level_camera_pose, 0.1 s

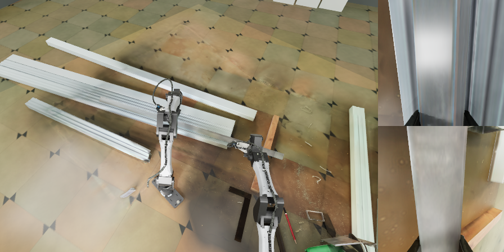R 362 1029 602, 15 72 68, 26 -69 67, 36. L -113 1033 797, -19 98 7, 37 1 93, 43. Camera 1095, 0 81 59, 100 0 0
R591757400515572568526431567036 L472758449481598507537501593043

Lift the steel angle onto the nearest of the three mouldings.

R591757400514572568526431568000 L472758449482598505536502593000
